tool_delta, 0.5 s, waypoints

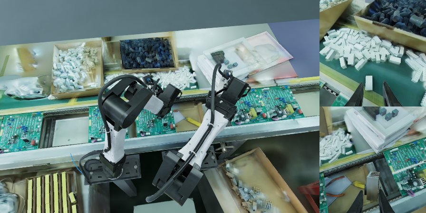R 239 704 441, 16 72 68, 97 0 -22, 21. L -63 822 548, -46 45 76, 85 -1 52, 27. Camera 1106, 0 87 49, 100 -1 0

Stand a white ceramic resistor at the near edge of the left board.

R501500498500500500490 L505496503503503502501
